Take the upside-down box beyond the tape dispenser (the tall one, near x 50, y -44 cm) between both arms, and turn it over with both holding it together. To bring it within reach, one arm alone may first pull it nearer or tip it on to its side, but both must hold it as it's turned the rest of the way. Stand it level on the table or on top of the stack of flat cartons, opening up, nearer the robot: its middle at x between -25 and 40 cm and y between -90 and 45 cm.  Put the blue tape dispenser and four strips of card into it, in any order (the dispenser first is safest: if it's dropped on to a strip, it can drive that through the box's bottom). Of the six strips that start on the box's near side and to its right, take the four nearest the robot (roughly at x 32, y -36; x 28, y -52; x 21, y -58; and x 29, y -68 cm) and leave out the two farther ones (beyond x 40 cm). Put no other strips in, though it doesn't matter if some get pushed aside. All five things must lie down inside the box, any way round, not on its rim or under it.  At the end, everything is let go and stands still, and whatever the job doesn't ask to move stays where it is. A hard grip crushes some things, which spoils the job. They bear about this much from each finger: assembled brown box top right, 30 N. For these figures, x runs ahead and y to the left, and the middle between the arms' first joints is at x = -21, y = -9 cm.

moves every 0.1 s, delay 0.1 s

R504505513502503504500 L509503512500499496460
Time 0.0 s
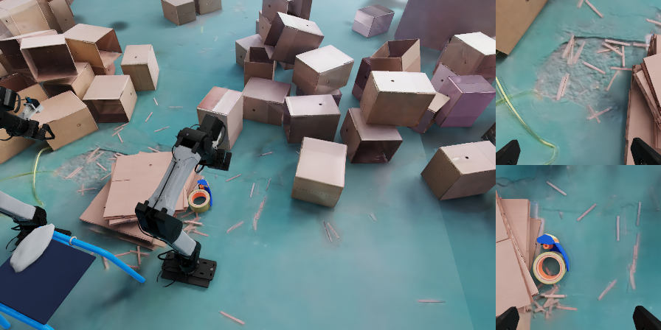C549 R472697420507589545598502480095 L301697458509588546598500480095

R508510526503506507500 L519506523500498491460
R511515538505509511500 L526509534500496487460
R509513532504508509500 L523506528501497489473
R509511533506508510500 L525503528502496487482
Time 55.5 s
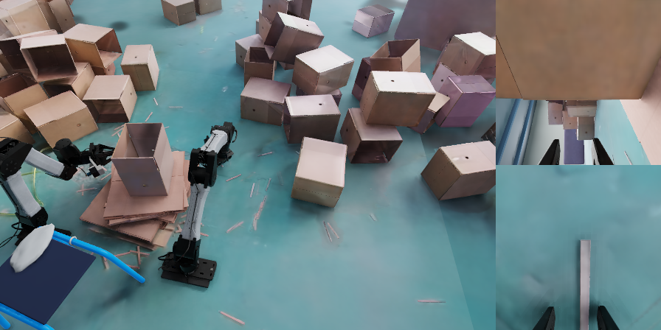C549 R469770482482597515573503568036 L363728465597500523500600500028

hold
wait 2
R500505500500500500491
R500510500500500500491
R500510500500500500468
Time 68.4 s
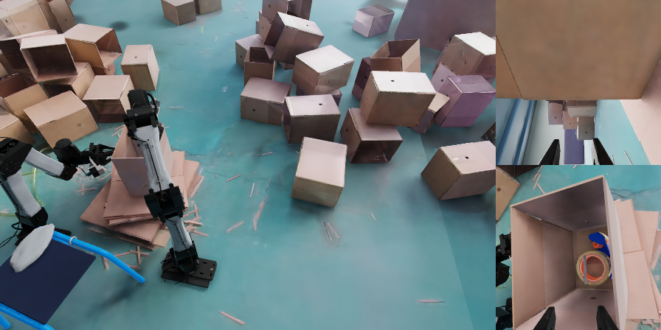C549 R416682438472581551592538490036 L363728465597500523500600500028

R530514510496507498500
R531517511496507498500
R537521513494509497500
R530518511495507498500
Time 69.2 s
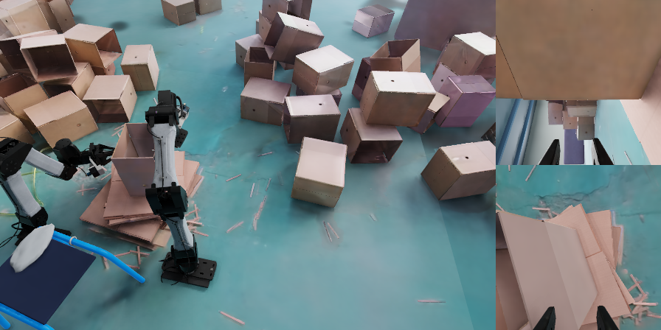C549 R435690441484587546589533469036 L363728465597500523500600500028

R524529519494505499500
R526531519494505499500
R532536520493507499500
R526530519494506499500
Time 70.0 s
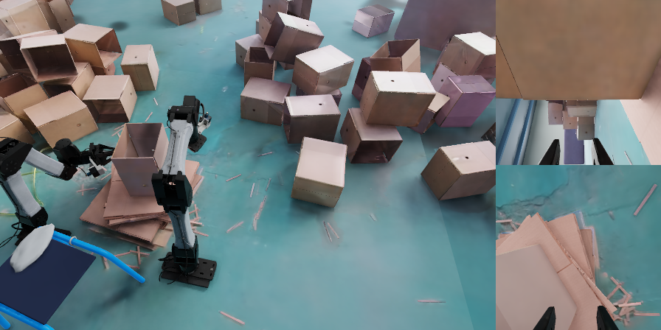C549 R450705447491594534583526451036 L363728465597500523500600500028

R525535517494506499500
R526536516494506499500
R532541517493508499500
R527536515494507499500
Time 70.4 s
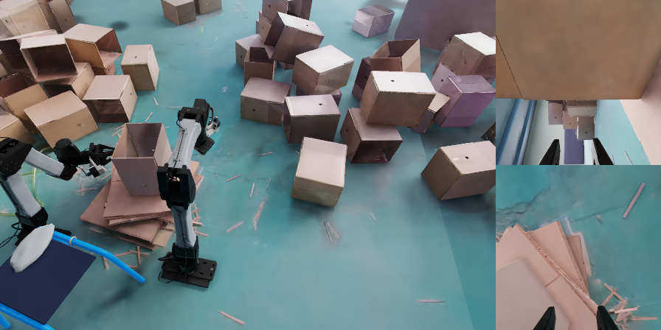C549 R457713450493596529580523444036 L363728465597500523500600500028

R525538514493507499500
R525538513494508499500
R530543514493509499500
R526538511494508499500
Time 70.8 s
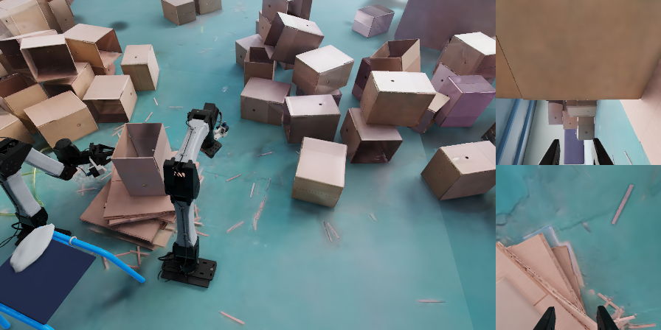C549 R464722453495597523576519438036 L363728465597500523500600500028

R525540511493509499500
R525541510493509499500
R528546511492511499500
R525540509493509499500
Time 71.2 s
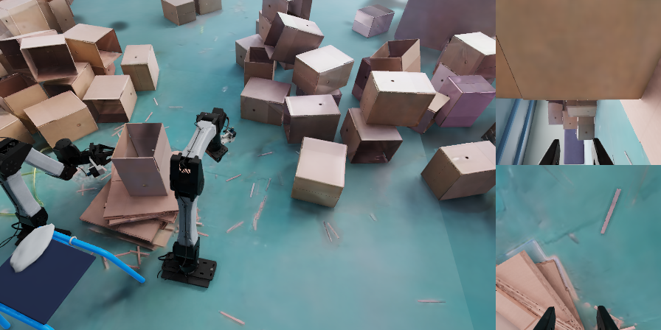C549 R470732456496599517571514431036 L363728465597500523500600500028

R524540508494510499500
R523539508494510499500
R524541508494511499500
R522540507494510499500
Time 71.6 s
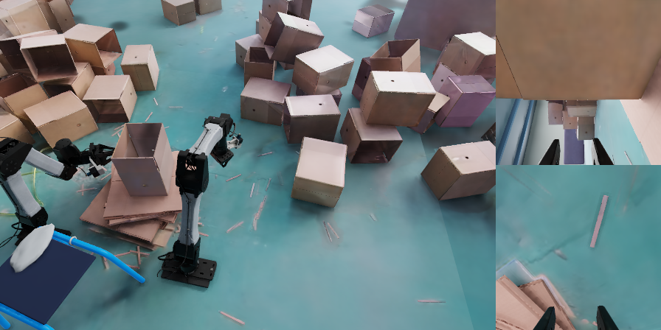C549 R475742458498599510565509424036 L363728465597500523500600500028

R519535505495510499500
R515528505496509499500
R513525504496509499500
R512525503495508499500
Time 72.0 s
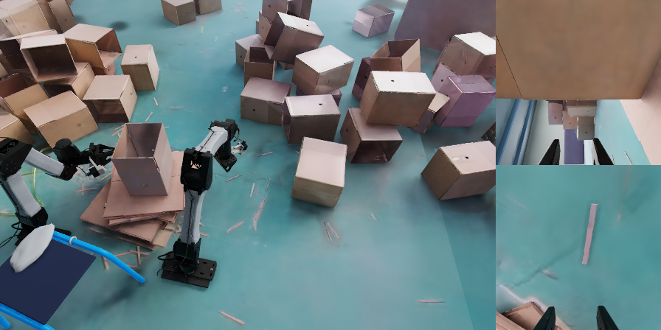C549 R479751459498600505558505419036 L363728465597500523500600500028

R511524501495507499500
R510522500496506499500
R510520500496506499500
R510519500496506499500
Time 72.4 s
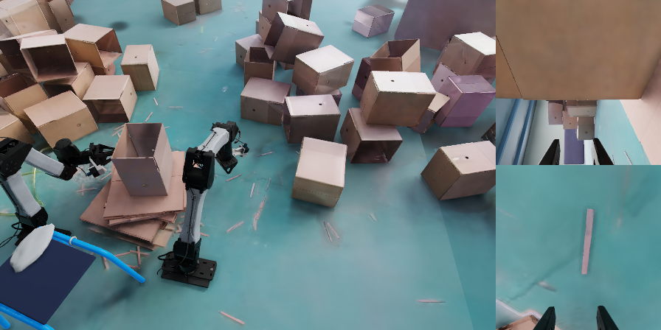C549 R480755460498600502554503416036 L363728465597500523500600500028

R510520499496506499500
R510519498496505499500
R509516498497504499500
R509514498497503499500
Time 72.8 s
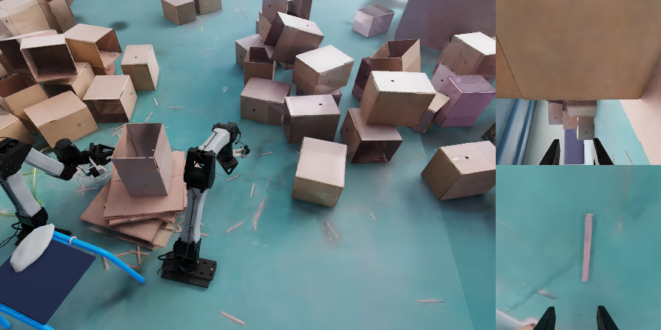C549 R480758460499600501551502414036 L363728465597500523500600500028

R508514498497502500500
R508514498497502500500
R508513498497502500500
R508512498498502500500
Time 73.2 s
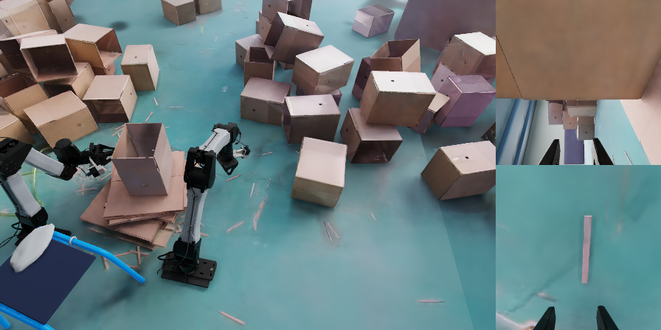C549 R481758460499600501551501414036 L363728465597500523500600500028

R506510498
R504506499
R501503499
R499503498
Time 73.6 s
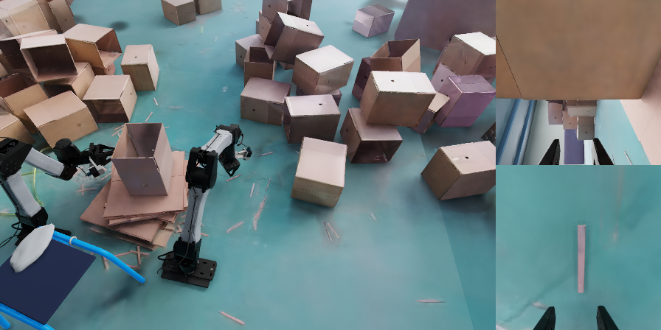C549 R483760460499600500549501413036 L363728465597500523500600500028

R499502498
R499502498
R499502498
R499502498
R499502498
R499501498
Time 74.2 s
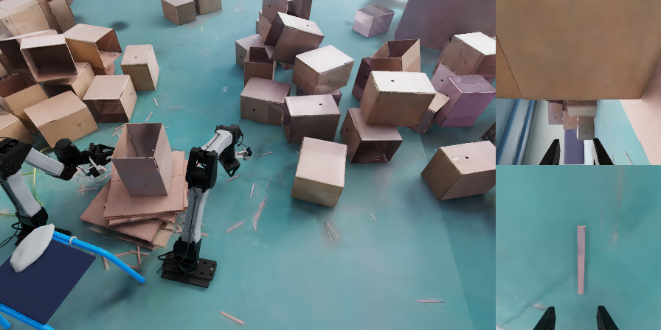C549 R483761460499600500549500413036 L363728465597500523500600500028

hold
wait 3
R500502501
R501505501
R502508501
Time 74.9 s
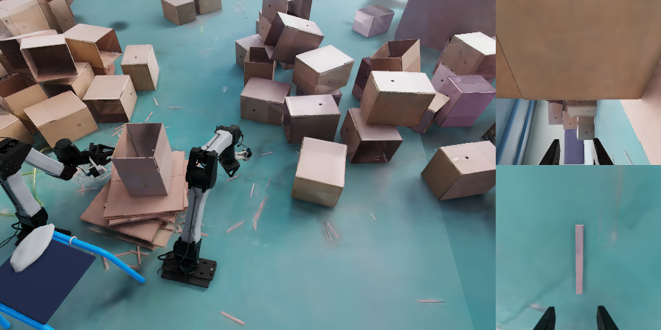C549 R483761460499600499549500413036 L363728465597500523500600500028

R502510501
R503511502
R503510502
R503510502
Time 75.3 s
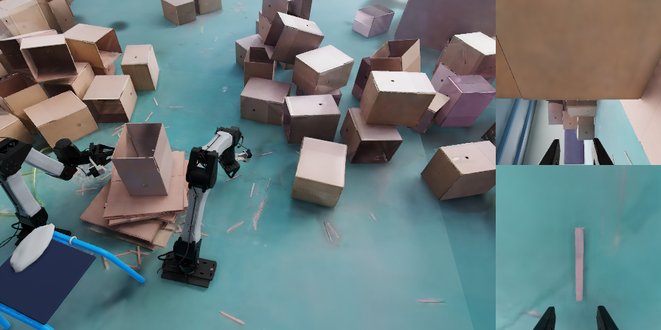C549 R483764460499600499549500413036 L363728465597500523500600500028

R503510501
R503509501
R503509502
R503509502
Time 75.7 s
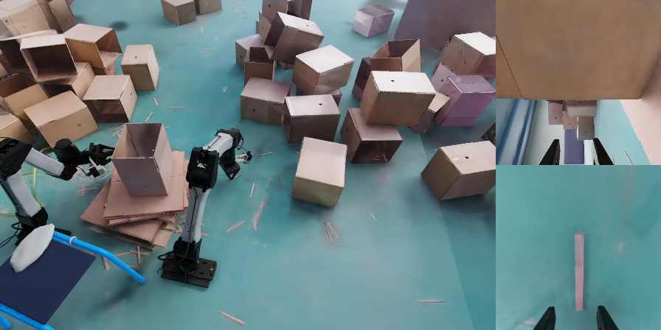C549 R483766460499600499549500413036 L363728465597500523500600500028

R503509502
R502510501
R502510501
R502509501
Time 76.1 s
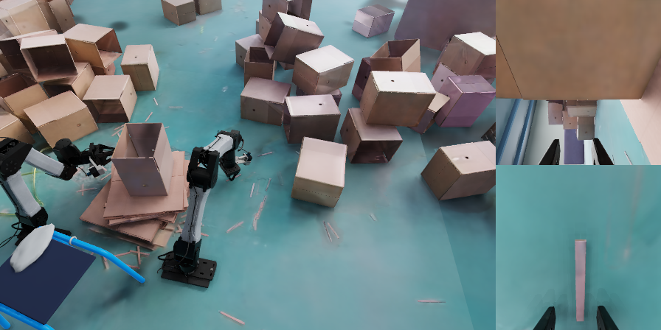C549 R483769460499600499549500413036 L363728465597500523500600500028

R502509501
R502510501
R502509501
R500500500
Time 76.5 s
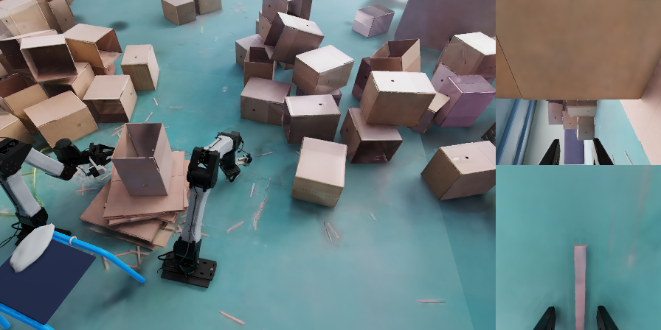C549 R483771460499600499549500413036 L363728465597500523500600500028

hold
R500499500
hold
R501504501501500500491
R501509501500500500491
R500509500500500500468
R501509498499500500473
R500509497499500500491
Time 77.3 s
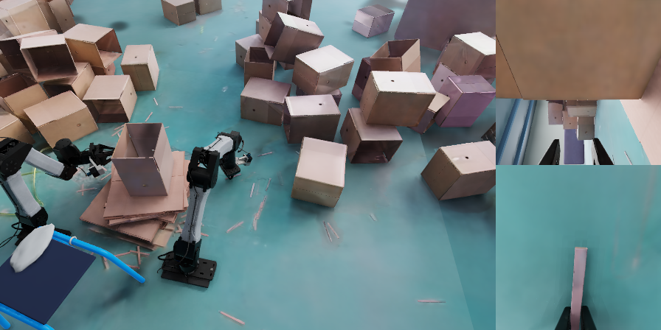C549 R483771461499600501549501413008 L363728465597500523500600500028

R500509496
R499509496
R499509496
R499488496500496500496
R498467496503492500496
R491445494507487500496
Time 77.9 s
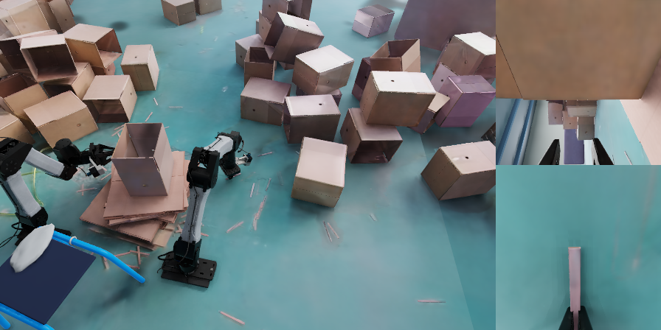C549 R483771461499600501550501413006 L363728465597500523500600500028

R485423493510483499496
R487430496511486499496
R480428495511485500496
R471433492510483501496
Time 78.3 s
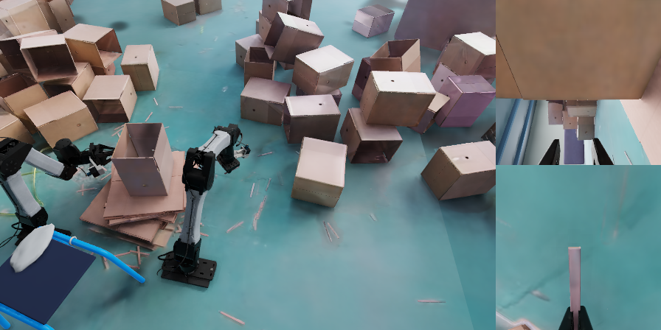C549 R482755459501600507558506419006 L363728465597500523500600500028

R461430488510481502496
R456420487513480502496
R467436490512485501496
R466437488512486501496
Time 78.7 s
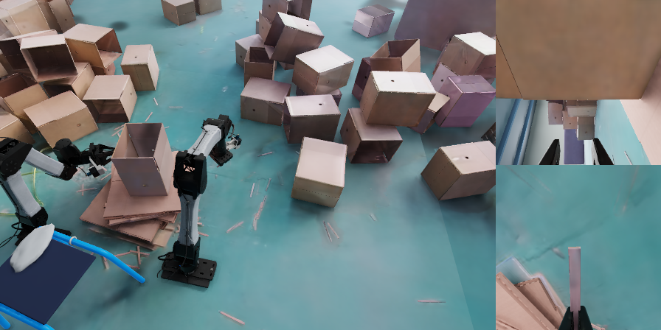C549 R471736455498599515571512430006 L363728465597500523500600500028

R463439487512485502496
R455432484514483502496
R450423482517481502496
R463438486515486502496
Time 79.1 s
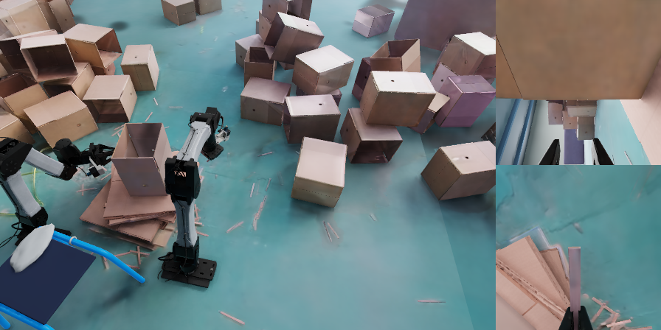C549 R463724452496598521578516439006 L363728465597500523500600500028

R478459491510491502496
R490480495505495502496
R494489498503496502496
R495489500504496501496
